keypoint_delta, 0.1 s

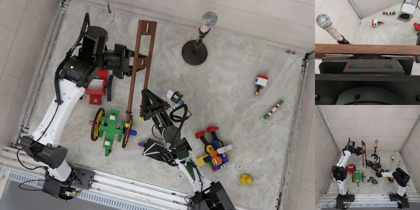R -41 911 166, -50 -5 86, -49 -81 -33, 10. L -51 840 258, 86 49 13, -13 46 -88, 34. Camera 1139, 0 99 13, 100 0 0

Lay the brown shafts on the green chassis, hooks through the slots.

R500499499495490497505506503 L500500500501498504499502496
